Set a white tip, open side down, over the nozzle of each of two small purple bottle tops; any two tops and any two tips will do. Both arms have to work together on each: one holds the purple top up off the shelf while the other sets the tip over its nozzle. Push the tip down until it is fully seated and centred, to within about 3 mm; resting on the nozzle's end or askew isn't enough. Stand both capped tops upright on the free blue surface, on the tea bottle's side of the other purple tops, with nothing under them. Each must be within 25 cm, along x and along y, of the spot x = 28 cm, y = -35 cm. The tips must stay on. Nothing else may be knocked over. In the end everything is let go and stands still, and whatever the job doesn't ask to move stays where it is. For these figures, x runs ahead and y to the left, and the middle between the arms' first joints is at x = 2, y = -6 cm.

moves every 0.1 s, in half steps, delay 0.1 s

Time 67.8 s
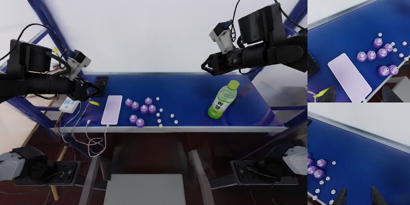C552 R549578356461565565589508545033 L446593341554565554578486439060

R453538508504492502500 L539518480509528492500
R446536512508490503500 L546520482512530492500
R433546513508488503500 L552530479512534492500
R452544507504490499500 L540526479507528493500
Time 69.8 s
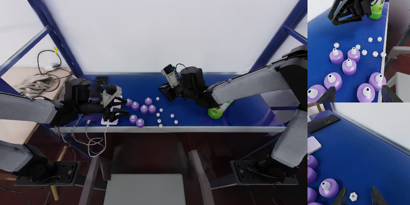C552 R510619366433544560568503573033 L474619336589539523528495404060

R478536493506484500500 L513516482507522493500
R482530492506486500500 L509512486506520495500
R486526494506488500500 L508512488506518495500
R492526494503488500500 L506506492509516495500
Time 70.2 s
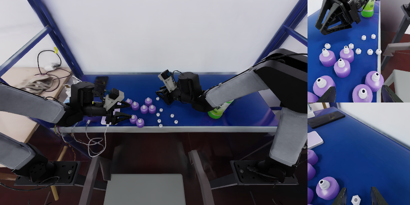C552 R508623366430542558564501576033 L475622334591538517520495402060

R492524494503490500500 L503504494509514495500
R492524494503490500500 L502504496509514495500
R492524494503490500500 L503504497507514493500
R495520494501490499500 L503502497506512495500
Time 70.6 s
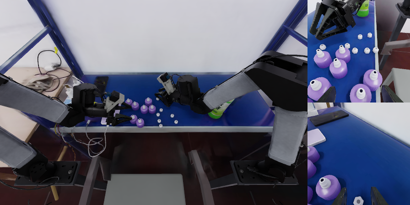C552 R506627365427540556561500579033 L476625333593536512514497401060

R497516494501492499500 L504496499504508496500
R497508497 L504490502507506496500
R499506499 L503490503507504496500
R500506500 L503490503507504496500
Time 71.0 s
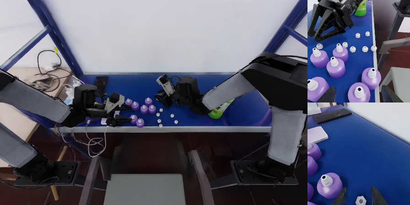C552 R506628364426540554559500581033 L476626333593535511513497401060

R500506500 L503490503506504497500
R500506500 L503494503
R501504501 L503494503
L503494503
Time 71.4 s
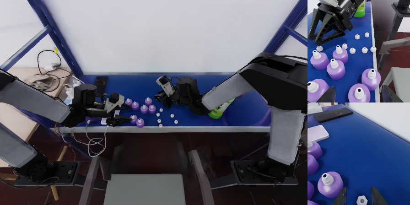C552 R505628364425540553558500581033 L476625333593534510511499401060

L503494506
L503496506
L503496506
hold
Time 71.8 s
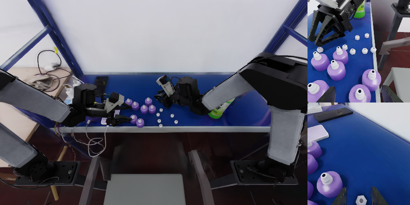C552 R506628364425540553558499581033 L476625333594534510511500401060

hold
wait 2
R501510501 L504508499
R504522504 L507516499
R504530504 L509522498
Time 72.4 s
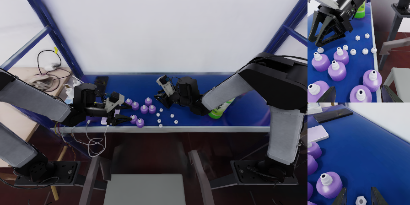C552 R506629365425539554558499581033 L476625333594534510511500401060

R504532502 L509526498499500499500
R501524499 L507528496
R500518497 L507530493
R500514497 L505528490493500501500
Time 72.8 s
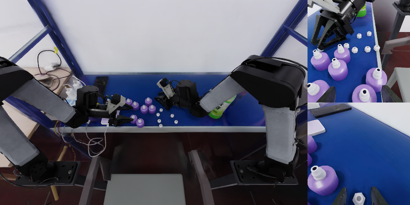C552 R506634365425539554558499581033 L477629334594532511511502401060

R500512497 L505526490493500501500
R499508499 L505518490
R500504500 L505516490
L505514490
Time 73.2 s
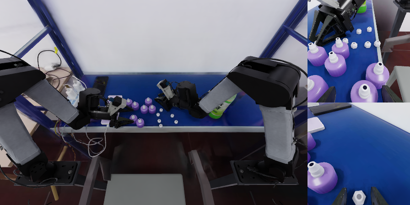C552 R506635365426540554558500581033 L477632334594533510511500401060

L505516490
L505514490
L505512490
L505510490
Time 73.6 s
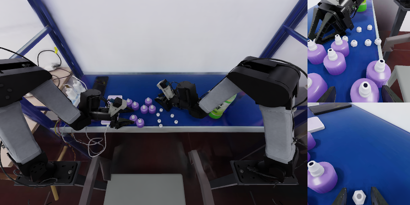C552 R506635365426540554558500581033 L477634334594533510511500401060

L505506490
L505504490
L505502490
L505502490
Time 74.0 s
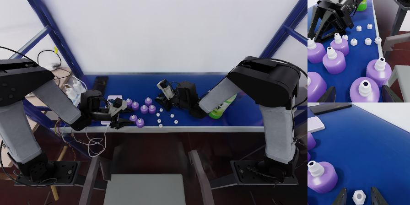C552 R506635365425540553558500581033 L477635334594533510511500401060

L505502490
L503504492
L500504494
L497504497
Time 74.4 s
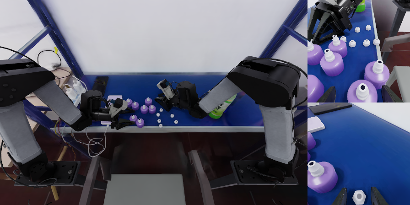C552 R506635365425540553558500581033 L478634334594533509510499401060

L497504497
L497504497
L497504497
L497504497
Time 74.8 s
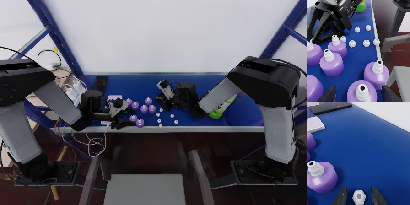C552 R506635365425540553558500581033 L478634333594533510511499401060

L497504497
hold
hold
hold
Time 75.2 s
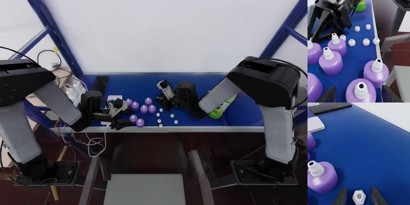C552 R506635365425540553558500581033 L478635333594533510511499401060

hold
R500500500500500500495 L500500500500500500495
R500500500500500500495 L500500500500500500495
R500500500500500500489 L500500500500500500489
R500500500500500500489 L500500500500500500489
R500500500500500500489 L500500500500500500489
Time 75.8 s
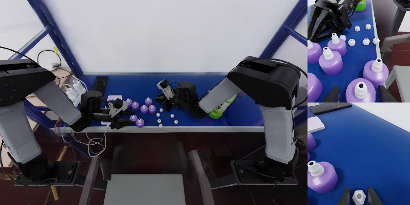C552 R506635365425540553558500581022 L478635333594533510511499401048

R500500500500500500491 L500500500500500500489
R500500500500500500494 L500500500500500500489
R500500500500500500495 L500500500500500500489
R500500500500500500495 L500500500500500500492
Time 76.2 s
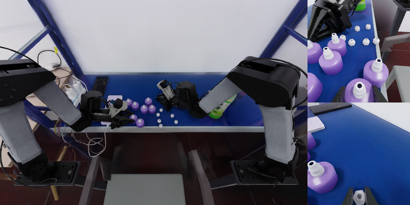C552 R506635365425540553558500581016 L478635333594533510511499401034

R500500500500500500505 L500500500500500500494
L500500500500500500495
L500500500500500500495
R501486499 L497488500500500500505
R503472497 L494476500
R505444493 L490454501
R507418490 L487432504
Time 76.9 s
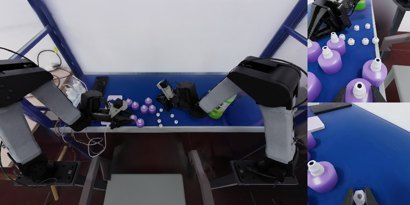C552 R506635364426541553558500581016 L477635332593535509511496401032

R505388479504492504500 L488406508509500495500
R501368469507484507500 L488394511510500493500
R498376453507474507500 L510408526513500491500
R495390442507468507500 L535424544515500489500
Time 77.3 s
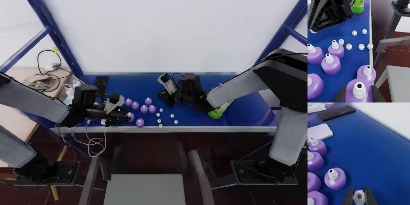C552 R507620361424543548553501584016 L475623331593536509512494401032

R495422447505472506500 L539446543512500492500
R494432440506470503500 L545466543504498496500
R494438435504470502500 L551484540
R493434436505470506500 L551488543501496499500
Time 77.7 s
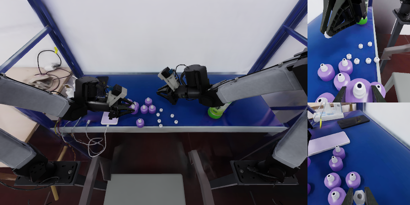C552 R507612354418544537541501591016 L482619337594534510511498401032

R480436445507470507500 L545486540503494497500
R474452454504472504500 L541482538503494497500
R468458462504474504500 L537480537504494496500
R462446470508476509500 L531478534504496496500
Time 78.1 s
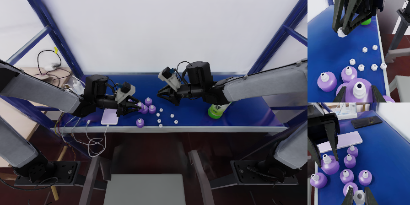C552 R506609348414544527531502595016 L488620341593535511513497401032

R467448476508480509500 L526480528504496496500
R470462482505484506500 L523480525504496496500
R471470486505484506500 L522480524504496496500
R468476492504484504500 L523478525504498496500
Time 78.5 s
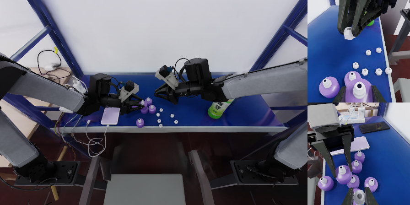C552 R503605347411541521524500597016 L490620342593535512514497401032

R468488492503482503500 L524478526504498496500
R473492492501484501500 L522478524504498496500
R481488491503488503500 L518480519
R485484492503492503500 L512480516
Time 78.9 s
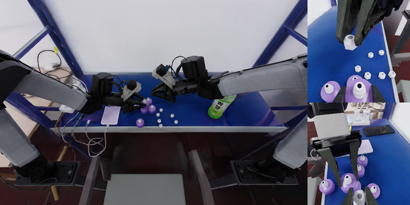C552 R500605347410541516518501598016 L492620344593535513515497401032

R486484494503494503500 L512480516
R487484495 L511480515
R489488494 L511480515
R490490495 L508484512
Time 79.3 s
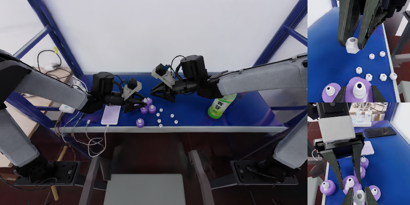C552 R499604347410540515517500599016 L493619345593534514515498401032

R492494494 L503492506
R495496494
hold
hold
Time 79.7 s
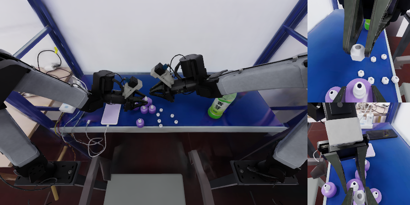C552 R498603346409540514515499599016 L493618346593533514515498401032

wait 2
R494500508 L508498512
R487502515 L515500519
R482502519 L517502522
R485502516 L513508518
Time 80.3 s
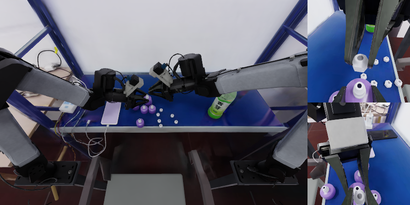C552 R496603348409540514515499599016 L495617349594532514515499401032

R491502511 L508508512
R497504506 L503506506
R499512501 L501506501
R499518501 L500506500
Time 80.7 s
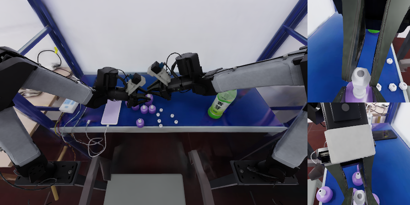C552 R495604349409540514515500599016 L496617350593533514515499401032

R499522501 L500506500
R503520500 L500506500
R503516497 L500506500
R504512496 L500504500
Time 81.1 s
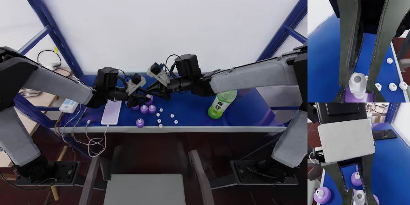C552 R495605349409540514515499599016 L496618350593533514515499401032

R504512496
R504512496
R504512496
R504514496
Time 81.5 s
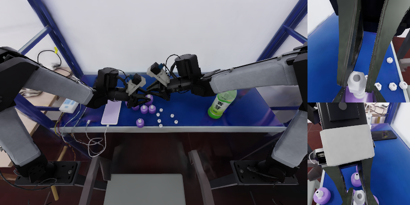C552 R495605350409539514515499599016 L496618350593533514515498401032

R504514496
R504512496
R501508499
R501504499
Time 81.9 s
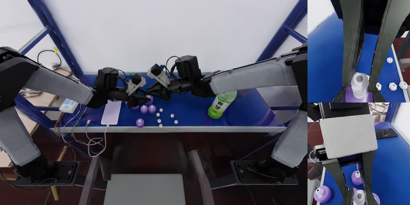C552 R495606349409540514515500599016 L496618350593533514515498401032

R500500500
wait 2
R501500501
R500502503
R500508503
R501514501
R500520500
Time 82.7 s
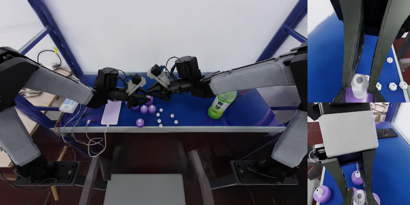C552 R495607349409539514515499599016 L496618350593533514515498401032

R503518500
R501512501
R501504501
hold
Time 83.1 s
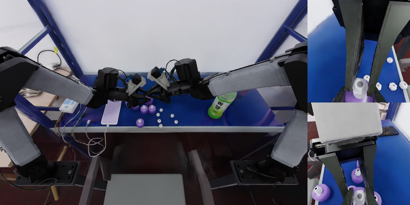C552 R495609349409540514515500599016 L496618350593533514515498401032

hold
R501504501
R501506501
R500506500500500500514
R501504499499500499511
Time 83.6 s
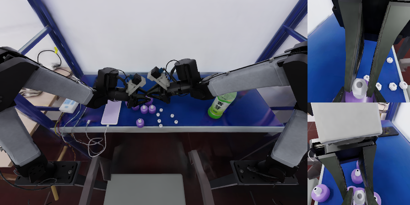C552 R495609349409540514515499599020 L496618350593533514515498401032

R513496499499500499506
R526492495
R539484492500508500512
R547474486500514500512 L497496503
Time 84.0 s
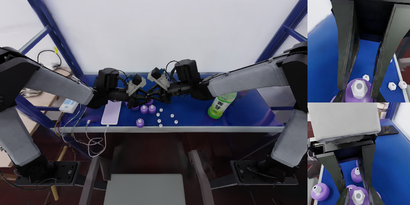C552 R497611349410541515516500599032 L497619348593534512514498401032

R560476477500524503507 L497494506
R569480475501532504500 L494494508
R553478487501530504500 L495494507
R550488484501530504500 L511494512
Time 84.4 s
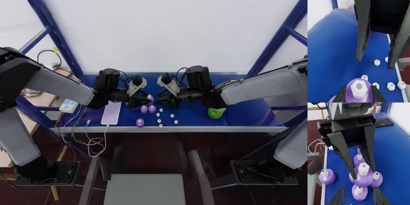C552 R507612343412542523526501597039 L497619349593534513515498401032

R555498480504532504500 L523496517
R561506474501534501500 L532500520
R559510476501536501500 L546516523
R562510478503538506500 L561524528
